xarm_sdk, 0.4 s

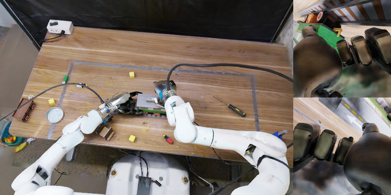R 509 -2 167, 9 34 -93, -99 -1 -10, 33, tips 35 -136 244, 36 -179 244, 32 -137 144, 51 -142 133, 63 -144 118. L 505 73 60, -1 -83 -56, 100 -1 0, 64, tips -48 130 237, -50 207 237, -17 148 143, 1 156 132, 19 161 122. Camera 32 1 1135, 43 4 -90, 9 -100 0
right.set_servo_cartesian([508.7, -2.5, 166.9, -173.9, 20.0, -87.6])
right.set_gripper_position(300)
right.move_thumb(34.7, -135.8, 244.0)
right.move_index(36.3, -179.3, 244.4)
right.move_middle(31.6, -137.4, 143.6)
right.move_ring(50.9, -141.6, 132.6)
right.move_little(62.6, -143.8, 118.4)
left.set_servo_cartesian([504.8, 73.2, 60.3, 179.5, 56.0, 88.9])
left.set_gripper_position(575)
left.move_thumb(-48.1, 130.4, 237.2)
left.move_index(-50.5, 207.3, 237.2)
left.move_middle(-17.1, 148.2, 143.1)
left.move_ring(0.7, 155.9, 132.1)
left.move_little(18.7, 160.7, 122.1)

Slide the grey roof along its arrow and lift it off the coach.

right.set_servo_cartesian([507.4, -7.4, 146.3, -174.5, 20.0, -87.9])
right.set_gripper_position(321)
right.move_thumb(34.7, -135.9, 244.0)
right.move_index(36.4, -179.1, 244.3)
left.set_servo_cartesian([504.9, 73.2, 60.3, 179.3, 56.0, 88.6])
left.set_gripper_position(499)
